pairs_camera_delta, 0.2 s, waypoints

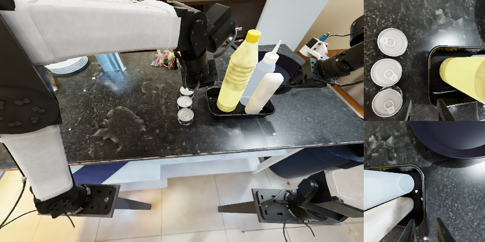R 389 -129 469, -25 17 95, 96 13 23, 29. L 69 -123 468, 24 16 96, 96 -18 -21, 34. Camera 459, -1 -56 -83

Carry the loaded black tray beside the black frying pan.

R: position x=+1 y=+2 z=+3 rotation rx=-0.3 ry=+0.1 rz=+0.3 grip=+1 | L: position x=+0 y=+2 z=+2 rotation rx=-0.3 ry=-0.1 rz=+0.2 grip=-1
